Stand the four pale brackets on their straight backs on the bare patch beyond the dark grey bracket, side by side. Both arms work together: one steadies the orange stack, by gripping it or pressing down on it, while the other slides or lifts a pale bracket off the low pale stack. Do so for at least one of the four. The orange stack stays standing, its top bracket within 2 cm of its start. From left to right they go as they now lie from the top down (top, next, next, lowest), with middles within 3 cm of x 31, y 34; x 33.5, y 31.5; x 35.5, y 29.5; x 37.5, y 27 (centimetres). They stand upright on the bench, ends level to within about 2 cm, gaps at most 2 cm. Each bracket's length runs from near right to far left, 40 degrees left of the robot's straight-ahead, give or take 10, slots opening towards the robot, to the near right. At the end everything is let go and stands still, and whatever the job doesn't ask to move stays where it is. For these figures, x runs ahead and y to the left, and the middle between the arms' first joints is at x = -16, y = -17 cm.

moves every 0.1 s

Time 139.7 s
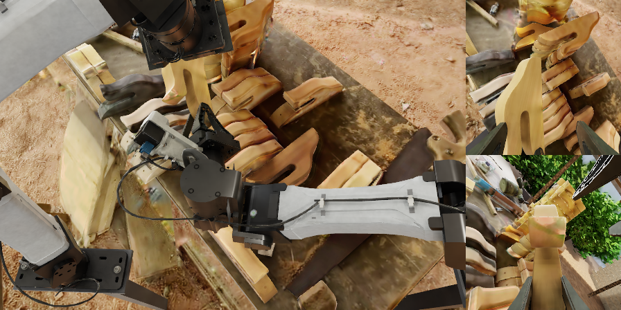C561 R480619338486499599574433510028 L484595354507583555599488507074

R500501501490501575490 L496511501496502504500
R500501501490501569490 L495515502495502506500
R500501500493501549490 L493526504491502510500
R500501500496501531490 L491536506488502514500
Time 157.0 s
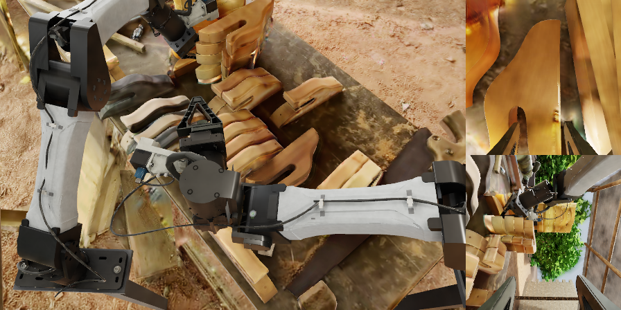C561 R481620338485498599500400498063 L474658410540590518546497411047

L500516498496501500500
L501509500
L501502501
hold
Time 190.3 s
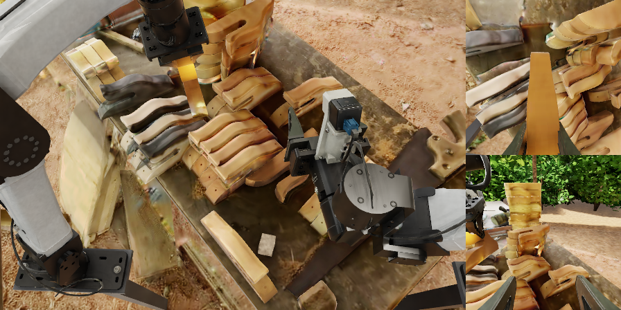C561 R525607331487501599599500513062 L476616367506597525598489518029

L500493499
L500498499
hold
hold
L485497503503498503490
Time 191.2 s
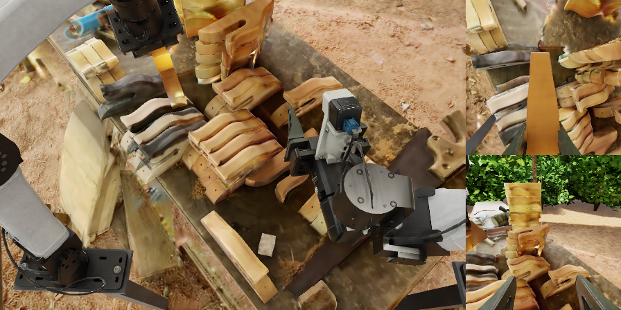C561 R525607331487501599599500513062 L462610371498592539596491528029

L417507544514484517490
L421515554513484517490
L425520556511484517490
L442526558508486514490
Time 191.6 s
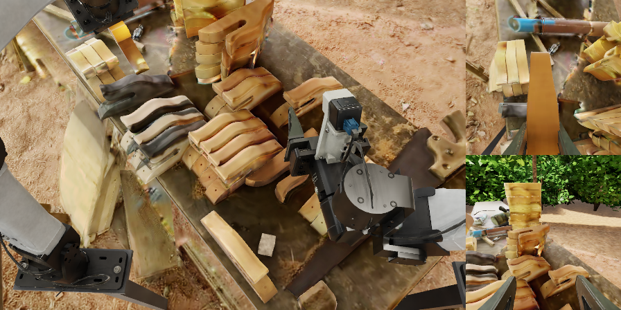C561 R525607331487501599599500513062 L438608390479580557589491546029

L457537560504488512490
L468544560501489509490
L473537561502490506490
L478531545501492505490
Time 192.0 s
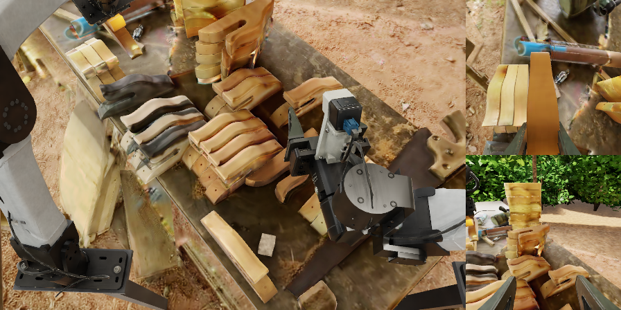C561 R525607331487501599599500513062 L429619409468576557583494555029

L483531529498494505490
L490541514492497505490
L493550509489498505490
L494556505487498505490
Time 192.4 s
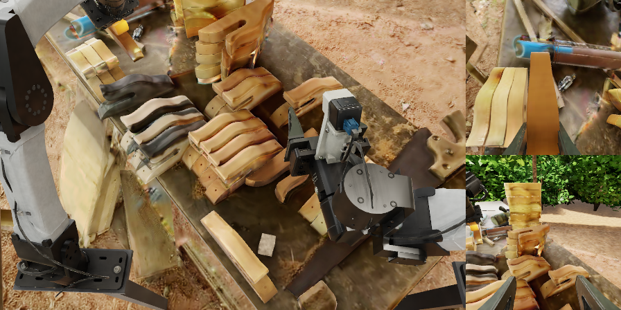C561 R525607331487501599599500513062 L428629414464578552582500558029

L494557503486498505490
L495545503489499504490
L495533503493499503490
L495520502496499503490
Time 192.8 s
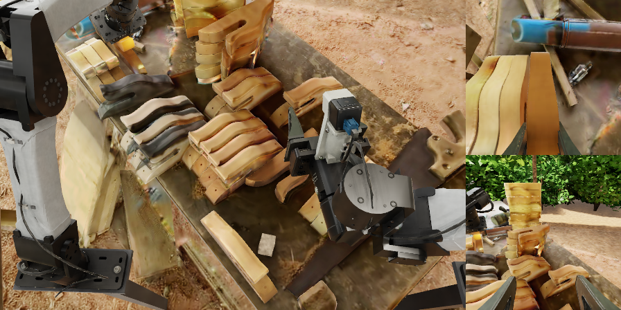C561 R525607331487501599599500513062 L428640414462582544582507557029

L494514502497499502490
L494514502497499502490
L494514502497499502490
L495515501497499503490
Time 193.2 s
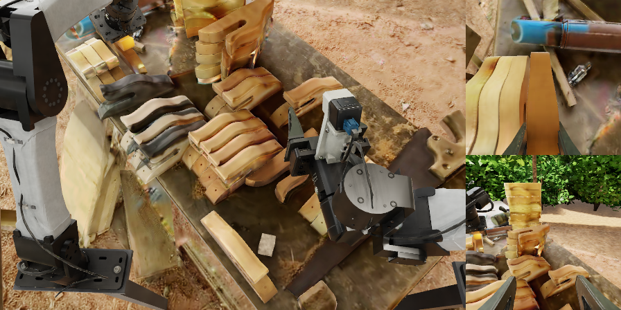C561 R525607331487501599599500513062 L428640415462581544582507557029

L495516501497499503490
L494516501497499502490
L493516501497499502490
L494516501497499502490
L495516501497499502490
L494516501497499502490
L494516501497499502490
L495516501497499502490
L495516501497499502490
L495516501497499502490
L494516501497499502490
L494516501497499502490
L495514501497499502490
L495511501498499502490
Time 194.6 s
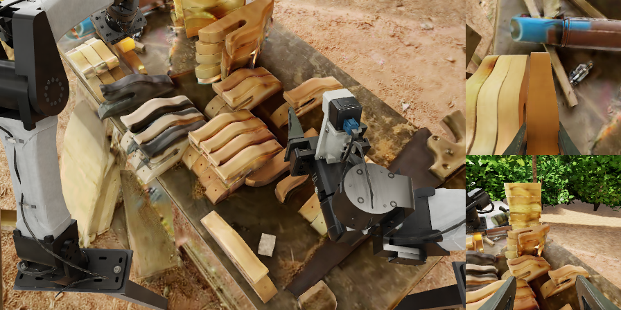C561 R525607331487501599599500513062 L428641415462582543582508557029

L495511501498499502490
L495510501498499502490
L495510501498499502490
L495510501498499502490
L495510501498499502490
L495510501498499502490
L495508501
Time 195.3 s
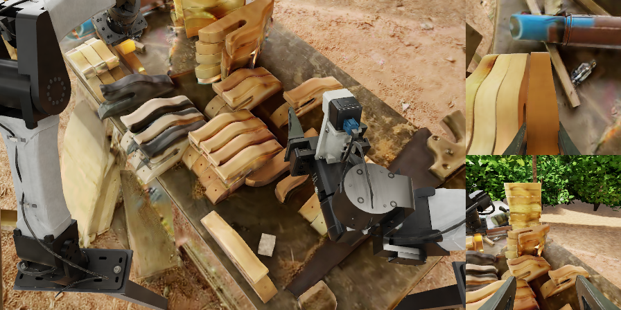C561 R525607331487501599599500513062 L428643415461582542581509557029

L496504501
L497500501
L497499501
L497499501
L498499501
L498499501
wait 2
L499501501
L498503501
L498508501498500500490
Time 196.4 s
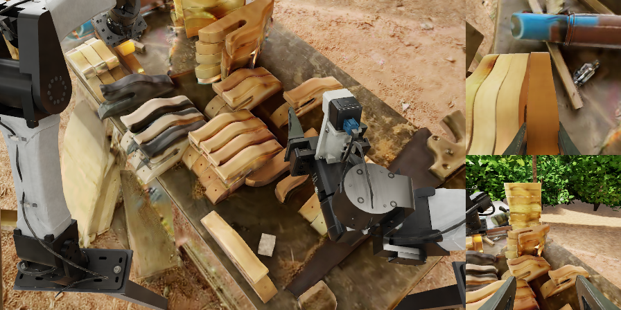C561 R525607331487501599599500513062 L427644415460582541581510558029

L497513501
L497517501496500500490
L497517500496500500490
L499514500
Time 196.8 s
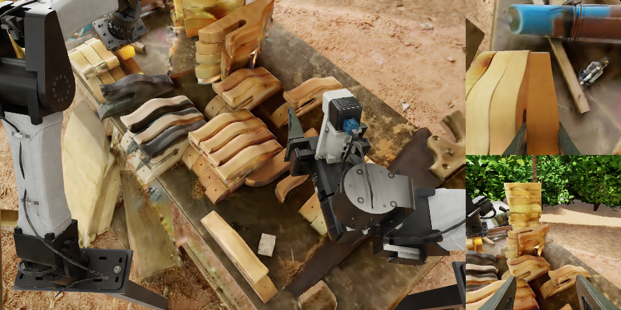C561 R525607331487501599599500513062 L426649415459583538580512558029

L500509500
L501505500
L501504500
L500504499
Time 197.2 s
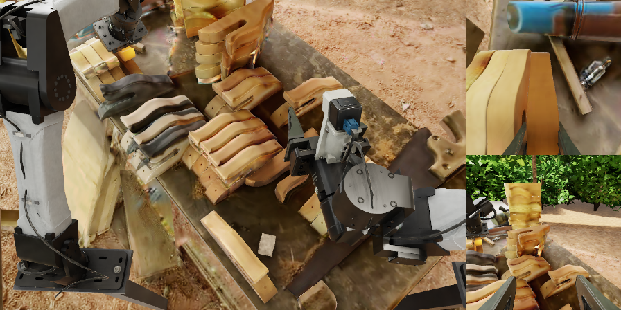C561 R525607331487501599599500513062 L426650416459583538580512558029

L500504499
L500504498498501499514
L500504498498501500506
L501504498
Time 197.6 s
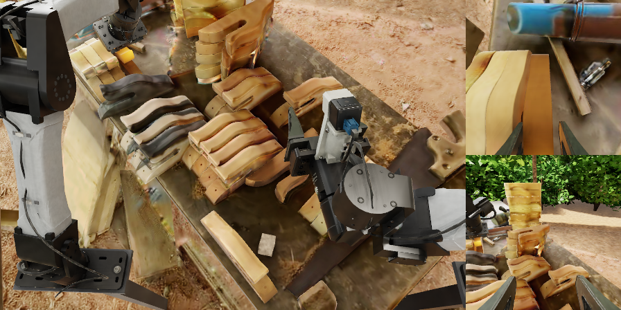C561 R525607331487501599599500513062 L425649416459583538580512559037

L501505498
L501505498
L501505498
L502505498
L503494499
L503484500499501500500
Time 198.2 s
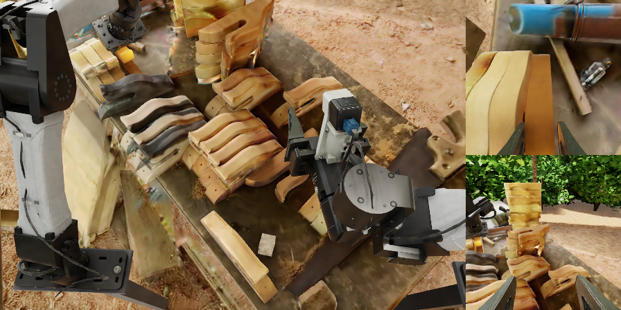C561 R525607331487501599599500513062 L425648416459583538580513559035

L504473501
L505468501501502501500
L501463491502503499500
L496460480501503498500
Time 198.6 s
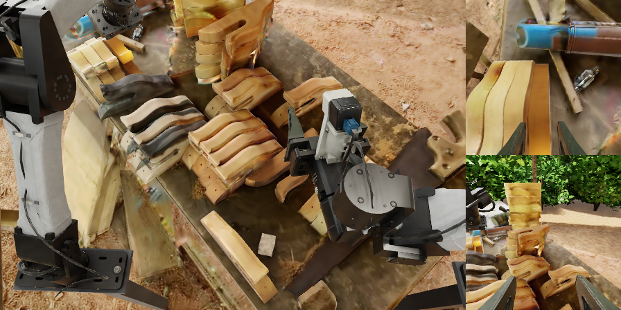C561 R525607331487501599599500513062 L425639416458582539580513558035

L491458468500504496535
L488456463500505494535
L485463459499506493517
L487471458497507493500
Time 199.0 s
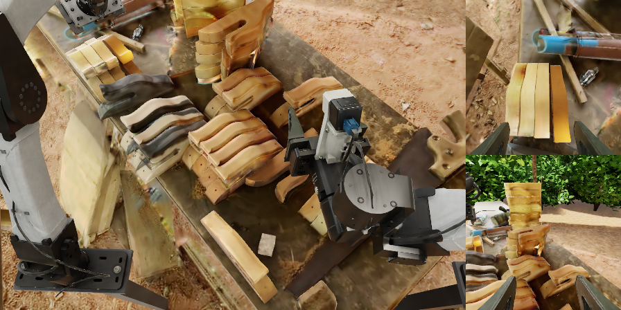C561 R525607331487501599599500513062 L419625406462583542581508557069

L492480462496507493500
L496485468497507493500
L501493477497506495500
L504499484496505496500
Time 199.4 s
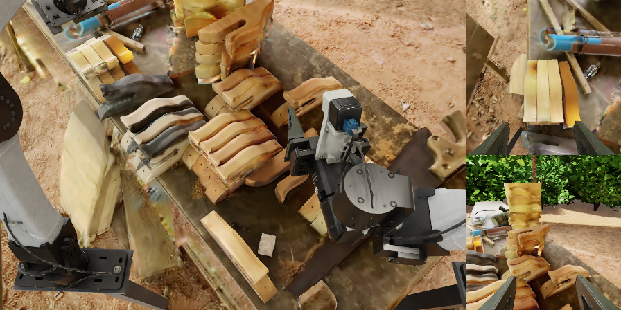C561 R525607331487501599599500513062 L416619400467584542583505555069

L506503488496504497500
L505503490497503497500
L505503491498503497500
L504503491498503498500
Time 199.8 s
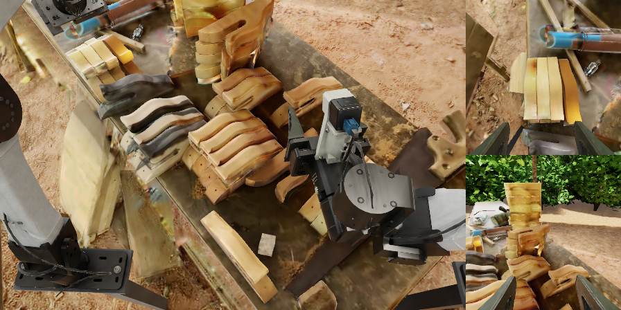C561 R525607331487501599599500513062 L417619399467585542584506554069

L504502491498503498500
L504502491498503498500
L504502491498502498500
L504502491498502498500
L504502491498502498500
L504502491498502498500
L504502491498502498500
L504500492499502498500
L503498494
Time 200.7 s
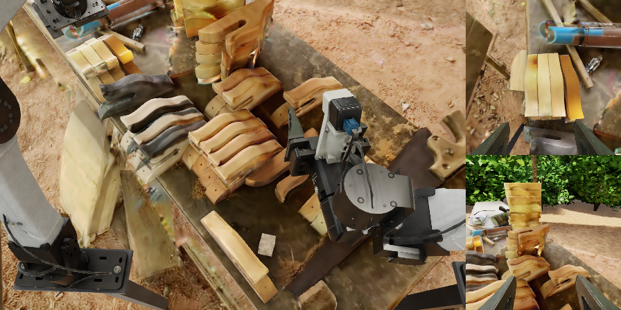C561 R525607331487501599599500513062 L417620398468586541584506553069

L502498497
L502500498
L502501498
L501500498
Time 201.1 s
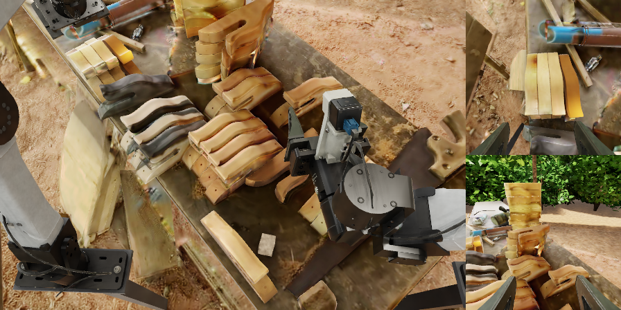C561 R525607331487501599599500513062 L417620397469586541585505553069

L501500499
L501499499
L501499499
hold
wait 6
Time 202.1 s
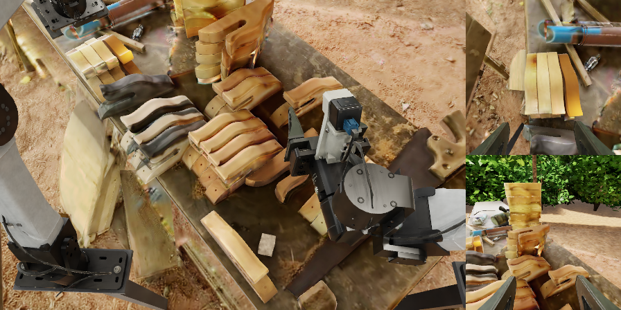C561 R525607331487501599599500513062 L417619397470586541585505552069

hold
hold
hold
hold
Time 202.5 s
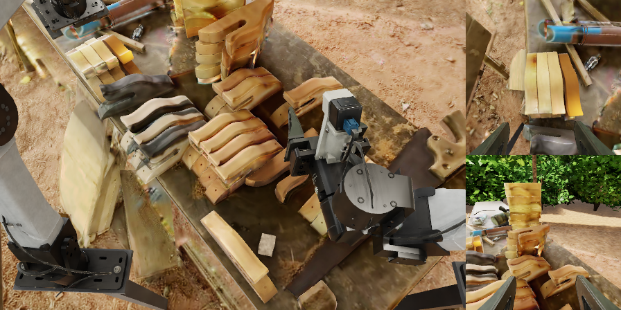C561 R525607331487501599599500513062 L417619397470586541585505552069

hold
hold
hold
hold
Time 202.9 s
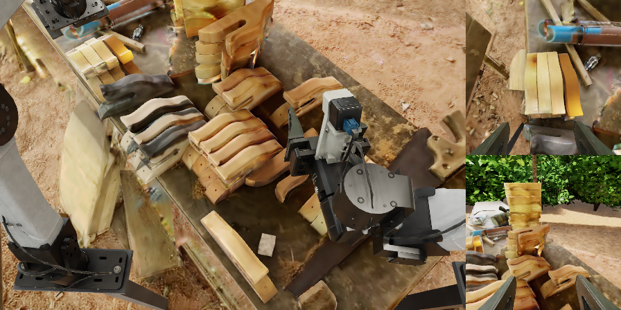C561 R525607331487501599599500513062 L417619397470586541585505552069

done
